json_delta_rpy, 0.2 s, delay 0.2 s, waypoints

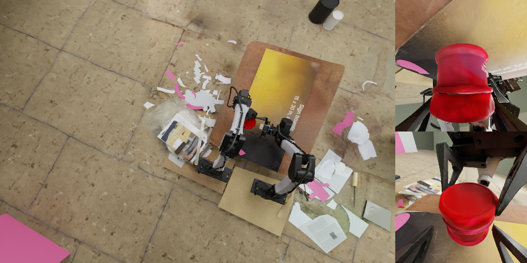R 360 61 78, 3 97 -23, 96 3 27, 92. L 355 102 117, -6 -58 -82, 84 -47 27, 80. Camera -25 300 1239, 19 7 -98, 35 -94 0

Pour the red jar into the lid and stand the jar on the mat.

{"right": {"position": {"x": 7.4, "y": 19.9, "z": 4.0}, "rotation": {"roll": 0.3, "pitch": -2.6, "yaw": 2.4}}, "left": {"position": {"x": -0.1, "y": 0.0, "z": 0.0}, "rotation": {"roll": -0.4, "pitch": 0.2, "yaw": 0.4}, "grip": 0.71}}
